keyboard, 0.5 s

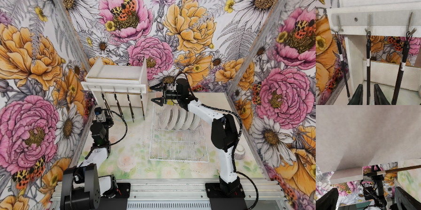R -32 577 581, -99 8 13, 7 99 -12, 87. L -316 630 497, -21 -5 98, 98 1 21, 17. Camera 873, 0 76 65, 100 0 0

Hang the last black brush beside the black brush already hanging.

R> d7 s1 x1 L> d1 r13 s5 i1
